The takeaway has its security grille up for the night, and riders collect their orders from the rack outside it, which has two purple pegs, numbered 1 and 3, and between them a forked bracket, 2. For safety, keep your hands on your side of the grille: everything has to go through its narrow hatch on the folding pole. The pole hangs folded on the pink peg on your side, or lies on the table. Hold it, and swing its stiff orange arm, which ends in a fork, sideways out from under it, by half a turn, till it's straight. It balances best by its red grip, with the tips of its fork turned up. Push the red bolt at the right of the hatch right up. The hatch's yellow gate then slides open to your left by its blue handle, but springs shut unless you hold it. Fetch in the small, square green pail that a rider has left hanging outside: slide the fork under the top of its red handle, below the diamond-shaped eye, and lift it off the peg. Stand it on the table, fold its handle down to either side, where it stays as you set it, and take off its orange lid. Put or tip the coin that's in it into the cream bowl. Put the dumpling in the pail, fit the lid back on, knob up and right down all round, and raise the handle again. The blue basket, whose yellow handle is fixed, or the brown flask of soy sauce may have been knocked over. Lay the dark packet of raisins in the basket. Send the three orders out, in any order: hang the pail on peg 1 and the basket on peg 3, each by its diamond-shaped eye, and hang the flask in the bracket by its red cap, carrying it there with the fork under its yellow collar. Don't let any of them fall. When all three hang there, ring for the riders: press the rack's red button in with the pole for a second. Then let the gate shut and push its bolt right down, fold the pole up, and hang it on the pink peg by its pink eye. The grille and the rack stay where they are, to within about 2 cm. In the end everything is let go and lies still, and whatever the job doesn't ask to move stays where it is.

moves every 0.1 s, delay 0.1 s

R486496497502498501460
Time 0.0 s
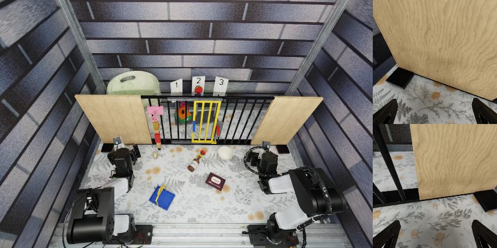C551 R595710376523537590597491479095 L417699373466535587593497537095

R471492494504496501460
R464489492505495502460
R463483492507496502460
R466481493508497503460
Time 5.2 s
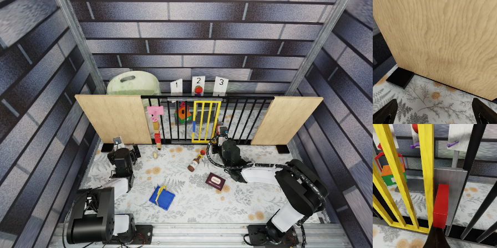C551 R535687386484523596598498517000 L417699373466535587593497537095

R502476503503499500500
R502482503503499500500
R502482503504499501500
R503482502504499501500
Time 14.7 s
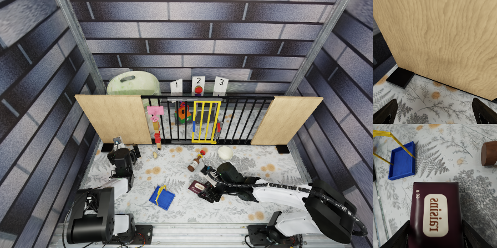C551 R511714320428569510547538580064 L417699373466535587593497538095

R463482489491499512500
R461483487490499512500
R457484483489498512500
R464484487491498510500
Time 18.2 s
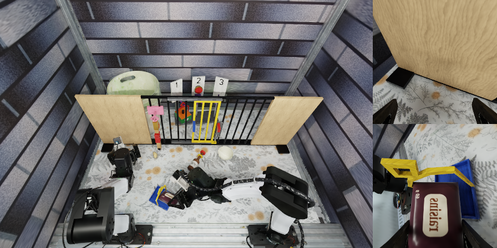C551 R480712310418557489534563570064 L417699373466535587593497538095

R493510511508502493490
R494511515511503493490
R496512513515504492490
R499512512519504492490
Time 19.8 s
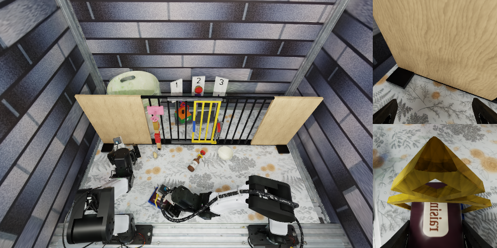C551 R472720313429564530541503591064 L417699373466535587593497538095

R503501508504503499516
R503500507504503499516
R503501507503503499512
R504502506503503499500
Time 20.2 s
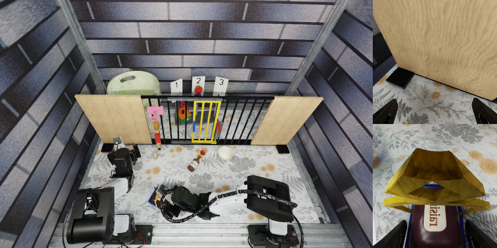C551 R471720314429563532542501591078 L417699373466535587593497538095

R504502505502502498500
R504503503
R513498497
R520494493
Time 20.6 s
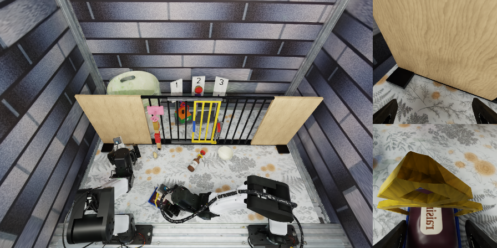C551 R472719315430562535543499590078 L417699373466535587593497538095

R526492490499501498500
R521489491
R523482488
R529479485
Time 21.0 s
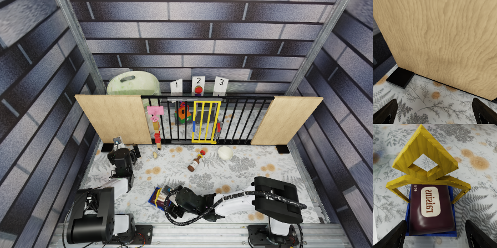C551 R476717313430562535543497590078 L417699373466535587593497538095

R527485487
R518491492
R511500497
R511507497498501497500
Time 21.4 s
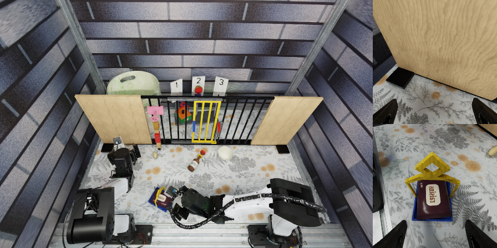C551 R481711311429561536543497590078 L417699373466535587593497538095

R510506497498501498500
R509505497
R507502497
R503498498
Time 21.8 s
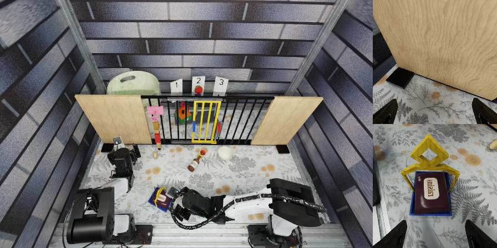C551 R483713310431563535544497590078 L417699373466535587593497538095

R501496499
R500498500
hold
hold
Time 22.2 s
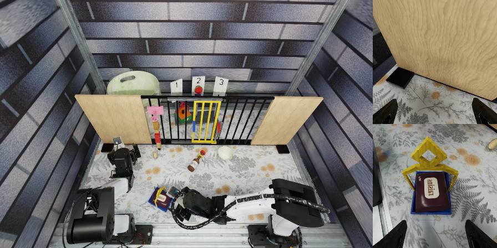C551 R483712310431563535544498590078 L417699373466535587593497538095

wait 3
R511504512493513497482
R523507523485527495482
R526504533482535495489
R523495539483539497500
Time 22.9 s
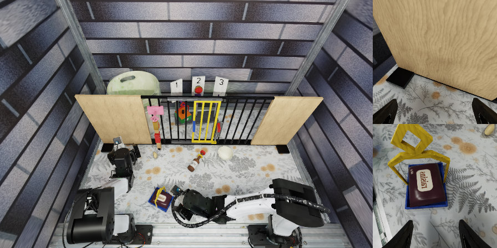C551 R488715313440570539558504581061 L417699373466535587593497538095

R521490540484539498500
R523491538484538497500
R525495536484538496500
R527498535483538495500
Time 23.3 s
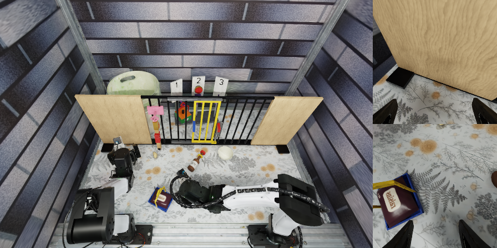C551 R492710325455576547583516553061 L417699373466535587593497538095

R528503533483537493500
R529506533482537492500
R530506531482537491500
R530505530482537491500
